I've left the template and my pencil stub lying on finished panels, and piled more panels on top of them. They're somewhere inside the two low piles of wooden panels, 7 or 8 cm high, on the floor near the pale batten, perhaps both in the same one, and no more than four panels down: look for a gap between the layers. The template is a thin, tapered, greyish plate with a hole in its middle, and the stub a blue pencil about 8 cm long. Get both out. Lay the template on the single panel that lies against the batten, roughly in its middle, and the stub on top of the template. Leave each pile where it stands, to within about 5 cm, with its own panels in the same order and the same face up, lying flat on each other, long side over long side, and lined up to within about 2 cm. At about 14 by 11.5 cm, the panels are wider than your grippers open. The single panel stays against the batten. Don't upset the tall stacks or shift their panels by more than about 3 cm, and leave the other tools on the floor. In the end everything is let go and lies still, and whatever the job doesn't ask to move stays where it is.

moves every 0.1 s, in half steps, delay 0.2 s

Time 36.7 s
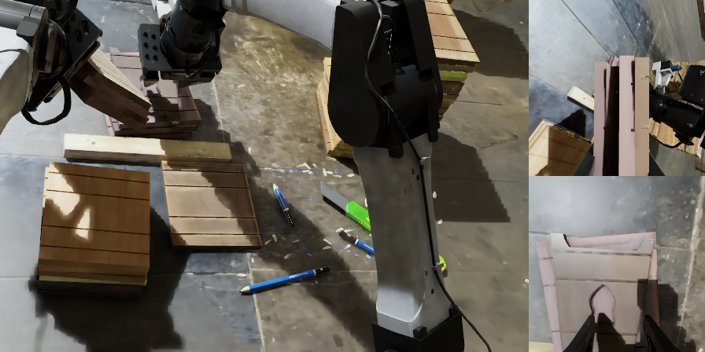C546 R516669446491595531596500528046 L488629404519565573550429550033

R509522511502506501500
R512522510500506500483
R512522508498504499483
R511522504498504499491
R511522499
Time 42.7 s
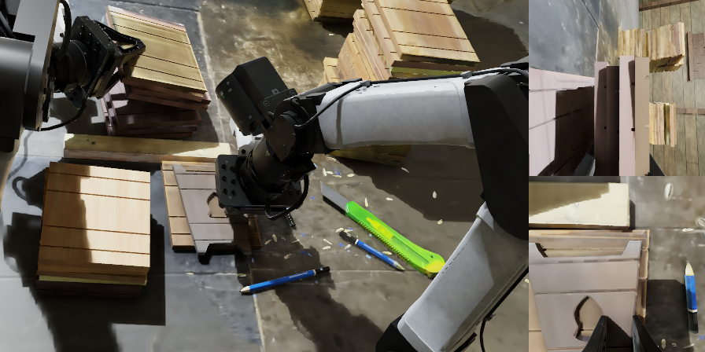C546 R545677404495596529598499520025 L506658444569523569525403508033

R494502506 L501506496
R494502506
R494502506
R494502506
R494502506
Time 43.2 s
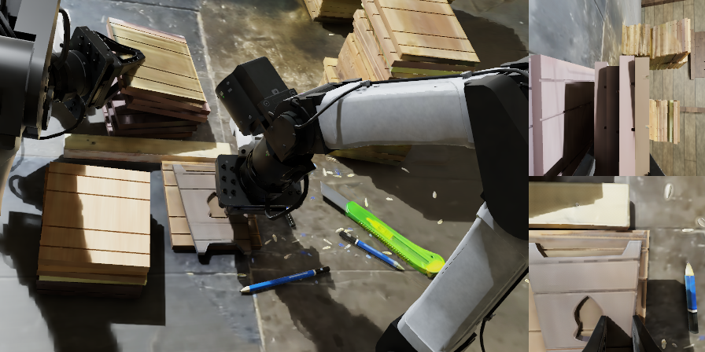C546 R545677404495596529598499520025 L507661443570524567524403509033

R494502506
R494502505503500503514 L499508502503496499490
R494502506503500503505 L501518503505494497490
R494502505503500503517 L501528503506490494490
R494502500501500503511 L502536501504488493490
R496488499500500500509 L503524505501488498490
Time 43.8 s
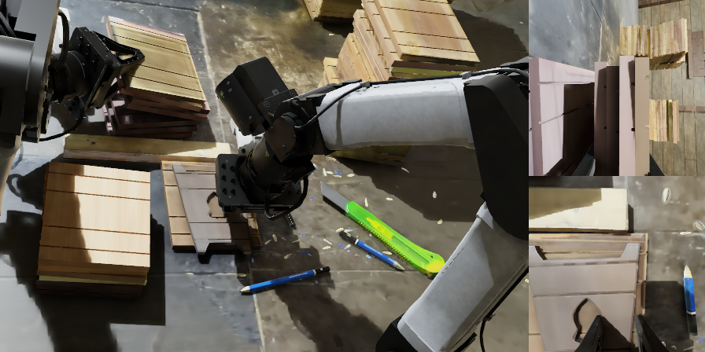C546 R545677405494595531598499520034 L507661443570522568523403507033

R497474495 L500518506496488507490
R501464496497496501500 L502520507490490513514
R507454498497494501500 L504520508486490519508
R516446503497490501500 L504520508482490526523
R524440512501486503500 L505508510483492528514
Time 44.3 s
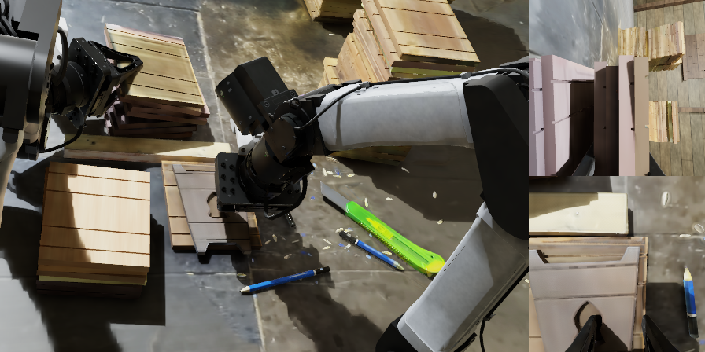C546 R545677405494595531598499520044 L507664443569520570522403506038

R535442521503478503500 L506510508478492537519
R545450524506472502500 L503516505474490544511
R549460524506466502495 L495516496471492547511
R550468520504464501495 L484518491471492547506
R545478512502466501500 L466516481475492538500
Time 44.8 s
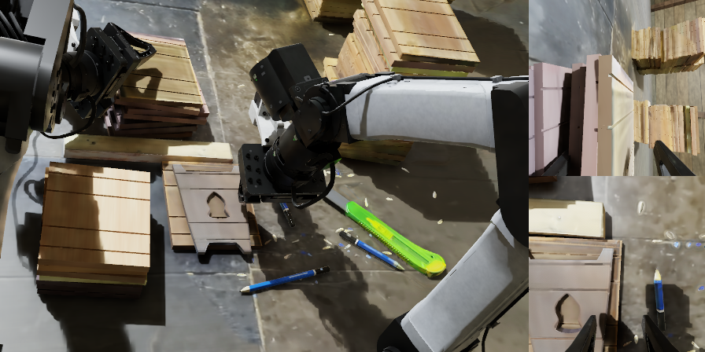C546 R552673408492595529597500526043 L508663445563534570536408512067

R537482509504468501500 L452516472480492531500
R525488506504474501500 L442512465482494524500
R519490506506480502500 L434510465483494520500
R508484509507484504500 L449510469485494514500
R500480506507488504500 L474516469486498510500
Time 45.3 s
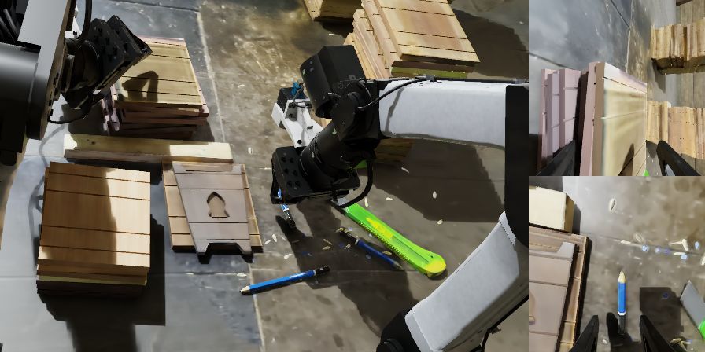C546 R562675410490596526593500538040 L503663444556548568551416518071

R496476507507492504500 L495528469483500507500
R496476505505494504500 L501534469479500506500
R496476505505494504500 L503534470480500504500
R497476503506496502500 L503532470480498504500
R499476504506496502500 L500528473482498503500
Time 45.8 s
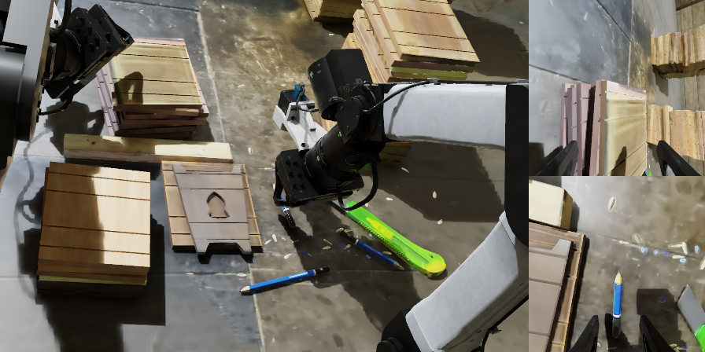C546 R563675410488596526591500542040 L498661444553549569554418517072

R499480502 L498522479486498504500
R499490502 L498516487489498503500
R500496500 L498512493493498502500
R499496502 L499508496
R499496504
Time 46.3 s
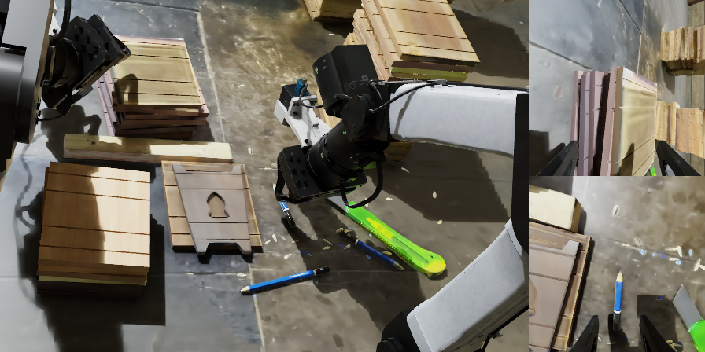C546 R563673410486595528590500544040 L498664440552554566555420523072

R498496506
R498498506
hold
hold
hold
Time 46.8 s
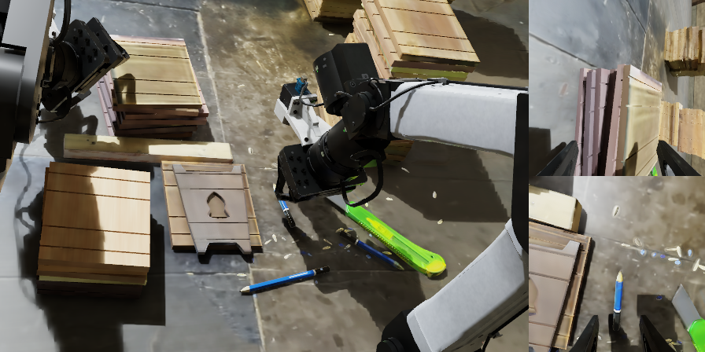C546 R563672410486595528590500544040 L498665440551556565555420525072

hold
R499520504500508500500 L494478492500500500508
R496538505500516500500 L488458484500500500508
R496548505500516500500 L481440475500500500512
R501556498498512499500 L480436469500500500508
R502554492498506499500 L475444465498500499512
R502550494 L475454461494500498508
R502538494499504497480 L482478469492502498505
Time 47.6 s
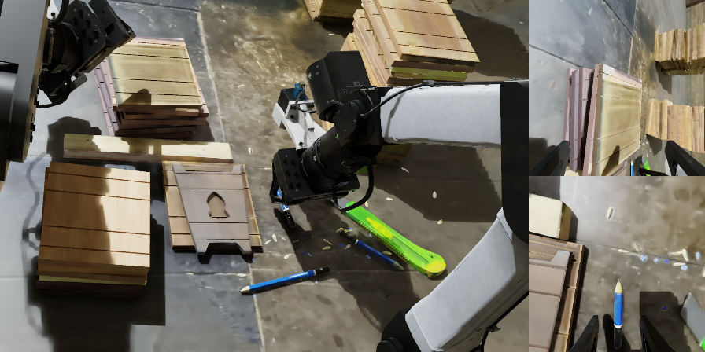C546 R562677412487595529592501539040 L497654437550554567556420522088

R502526494499502497480 L489496480490504497500
R502522492499502497489 L497512489491504495500
R502522486 L498512493493504496500
R503522484 L497508497
R503522482494502498500 L496506499
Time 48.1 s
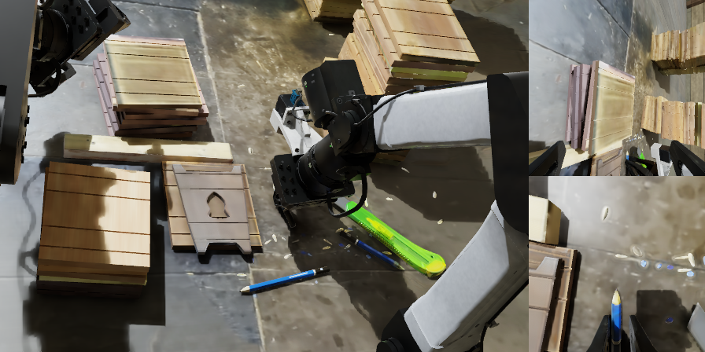C546 R562680413487594531593500538020 L494648433550555567556421523094

R503520482494502498481 L496506501
R503520482492502498481 L497506501
R507522479493500496494 L501504504
R507520479491500495494 L501504504
R507520479490500497494 L501504504
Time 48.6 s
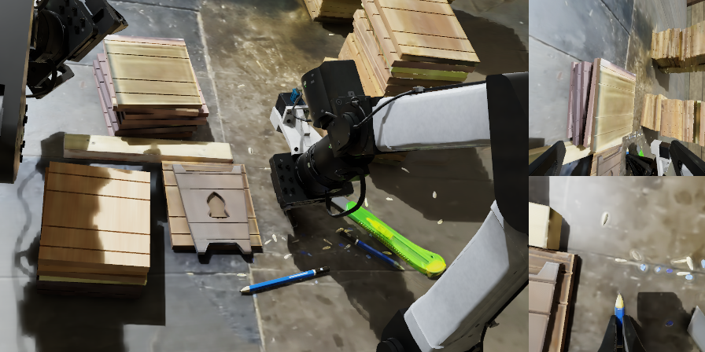C546 R562680414487594533593500537007 L494649433552555565555420524094

R505496478490500497494 L499500504
R503472478490500497494 L499498504
R499450477490500497494 L499496504
R496428480492500498494 L499498502
R465428485500510500494
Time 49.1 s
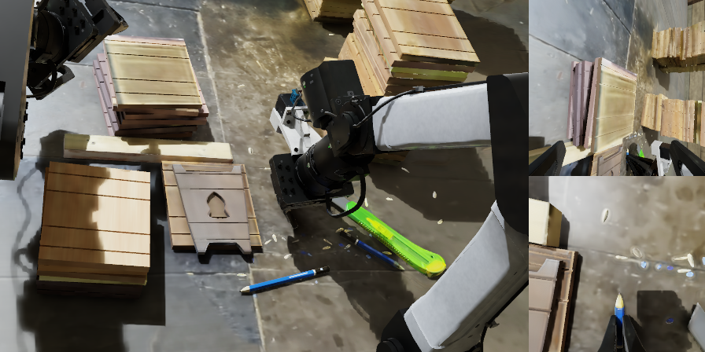C546 R562679412488594531593500537007 L494649433552555565555420524094

R440440483502520501494
R448464484500520500494
R458482487500524500494
R468492496503526499494
R463498499503524499494
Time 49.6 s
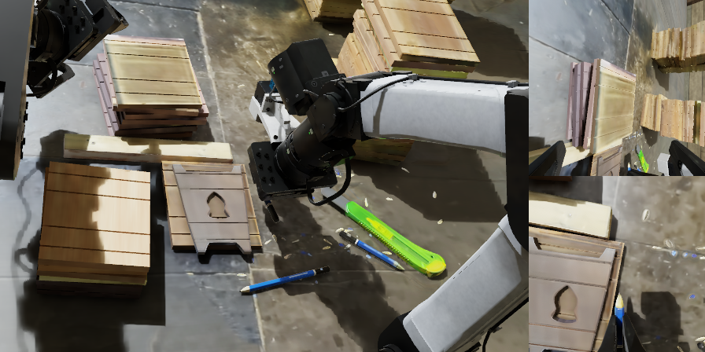C546 R552672407488595528594501535007 L494649433552555565555420524094

R460494500504520499494
R468490509506518500494
R479484514508516500494
R488490517508512500494
R494494519508508500494
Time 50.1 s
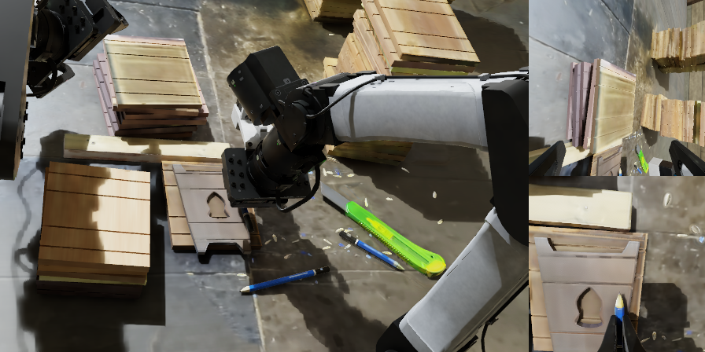C546 R546674404492596527597500526007 L494649433552555565555420524094

R494500519508504502494
R493504517506502502494
R496506513506502500494
R499510510
R500506506
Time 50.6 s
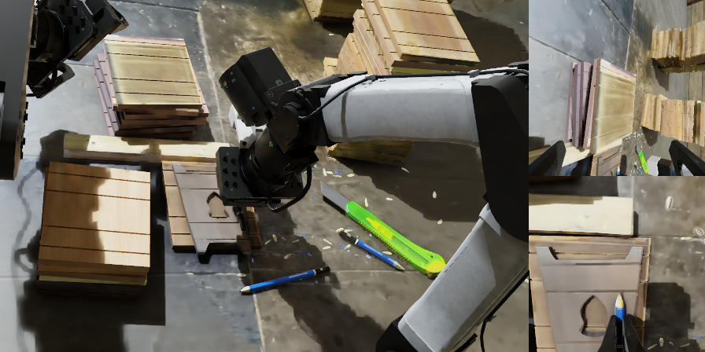C546 R544675405492595529597501523007 L494649433552555565555420524094

R503504505
R503504503
R504504501
R504504501
R504504501
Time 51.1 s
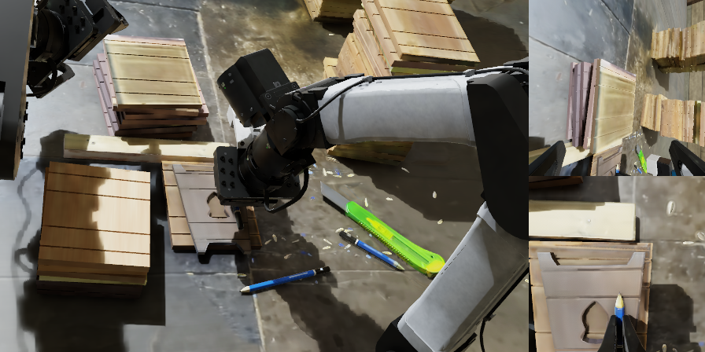C546 R544676406492595531597501522007 L494649433552555565555420524094

R504504501
R504504499
R504504499
R504504499
R505504497
R505504497
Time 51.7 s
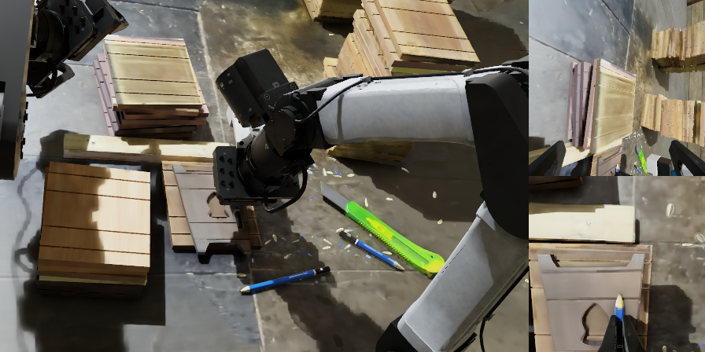C546 R544676406492595531597501522007 L494649433552555565555420524094

R505504497
R505504497498500499514
R505504497498500499507
R505502497498500499517
R504502495496500499510
R504502493496500499508
R504502493
R504502493
